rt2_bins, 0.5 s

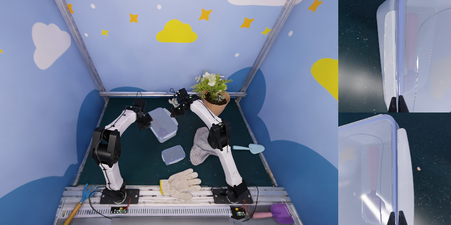R 475 19 112, 16 51 -84, 50 -78 -38, 0. L 401 167 98, 25 -34 -91, 47 -77 42, 0. Camera -124 52 876, 64 -1 -77, 0 -100 1

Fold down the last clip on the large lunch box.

0 128 128 128 128 127 128 255 133 124 127 125 123 127 255
